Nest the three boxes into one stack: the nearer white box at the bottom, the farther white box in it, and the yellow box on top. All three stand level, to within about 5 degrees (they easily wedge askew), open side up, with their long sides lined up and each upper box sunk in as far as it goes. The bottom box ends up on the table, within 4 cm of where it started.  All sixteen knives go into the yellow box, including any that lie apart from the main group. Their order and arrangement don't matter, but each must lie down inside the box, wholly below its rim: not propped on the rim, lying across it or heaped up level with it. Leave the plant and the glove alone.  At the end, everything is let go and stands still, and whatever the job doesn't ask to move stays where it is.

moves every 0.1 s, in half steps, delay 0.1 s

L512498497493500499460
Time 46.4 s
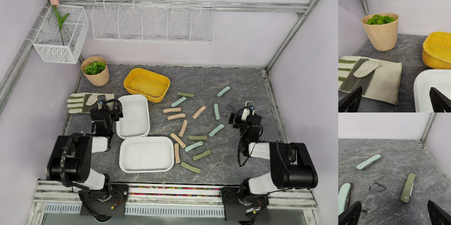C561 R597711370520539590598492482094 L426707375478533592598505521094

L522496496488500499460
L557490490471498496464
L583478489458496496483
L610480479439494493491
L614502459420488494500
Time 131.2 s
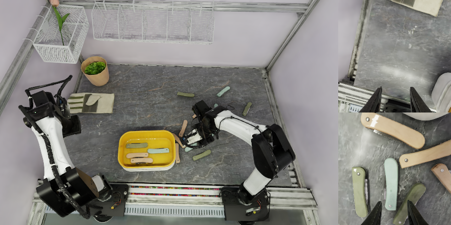C561 R536723333480598492457499590037 L404687330493597523595500530040

R515502495497502493500
R517502494497502493500
R517502494497502493500
R517500494497502495500
R518508491497502495500
R522516490497502495500
R520530486497502493500
R516538488497502495500
R512538492499502494500
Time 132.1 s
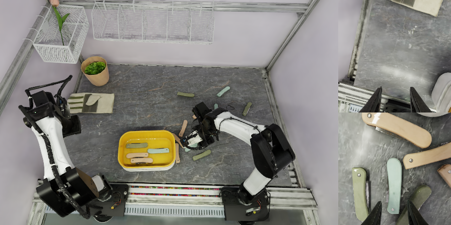C561 R537727331480598491457500590037 L404687330493597523595500530040

R508536494499502494500
R505524497
R505516497
R509510496499504494500
R512508492497504495500
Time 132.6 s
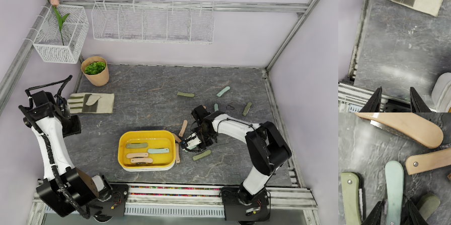C561 R536732332480598492456499590037 L404687330493597523595500530040

R513506490497504493500
R515506489497504493500
R513504490497504493500
R515504489497504493500
R513504490497504493500
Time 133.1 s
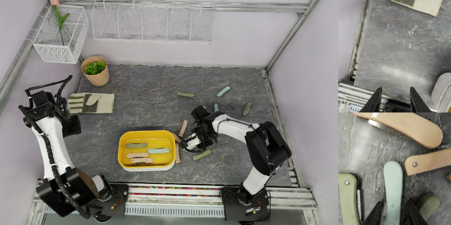C561 R536732332480598492456498590037 L404687330493597523595500530040

R515504489495504494500
R513502490495504494500
R515502489495504494500
R515502489495504494500
R515502489495504494500
R513502490497504493500
R513502490495504494470
R513502490497504493470
R513502490497502493485
R513502490495502494485
R513502490497502493485
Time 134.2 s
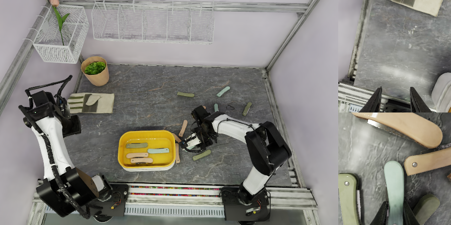C561 R536732332480598492457498590023 L404687330493597523595500530040

R515488490497502493490
R515476490495502494490
R521436492495502494490
R521396497497502495490
R521348508
R525320506
R522316494499506494490
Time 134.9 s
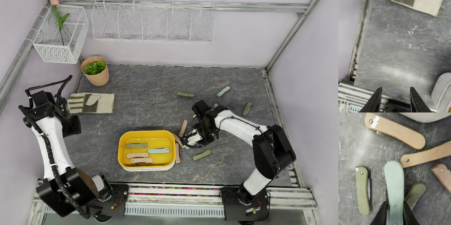C561 R535715334479598493457497590023 L404687330493597523595500530040

R515324480495508489490
R469368462493520486490
R425408449492532484490
R386460441493542481490
R374492454495552480490
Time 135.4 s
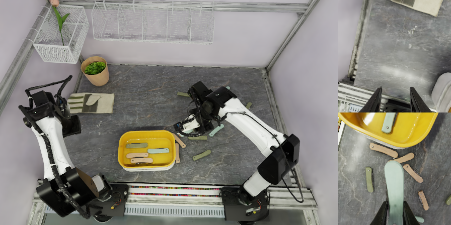C561 R521689331479598498462494592023 L404687330493597523595500530040

R373512470499560479490
R372516483504564480490
R404548493505556478490
R437578497501546475490
R481590502499534474490
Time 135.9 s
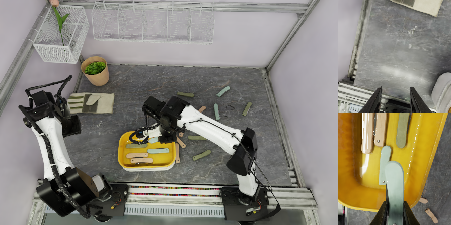C561 R495698324492600500486499599023 L404687330493597523595500530040

R496580511499524480490
R502550513504514489490
R504532509504508494490
R504518509505506496490
R503510507503504496490
